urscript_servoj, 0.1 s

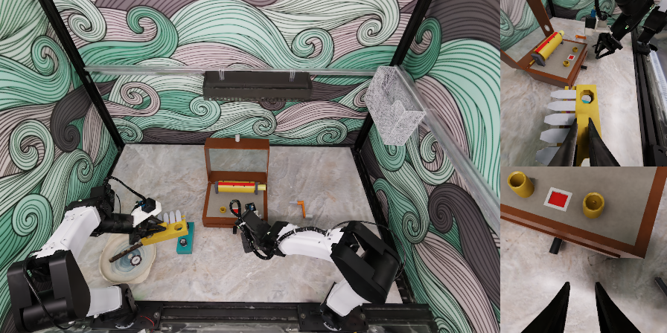R joints 53 88 43 -18 15 32, 238 -67 55, 48 19 -86, 31 -95 -4, 34. L joints 16 73 46 -60 54 86, 223 221 156, 24 -79 -57, -96 -29 1, 14. Camera -172 -52 900, 66 0 -75, 0 -100 1
servoj([0.9212, 1.5315, 0.7459, -0.3087, 0.2553, 0.5584]) # right
rq_move(163) # right
servoj([0.2764, 1.2796, 0.8001, -1.0558, 0.9502, 1.5085]) # left
rq_move(217) # left

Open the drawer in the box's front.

servoj([0.9883, 1.7000, 0.9709, -0.4542, 0.3984, 0.8096]) # right
rq_move(255) # left
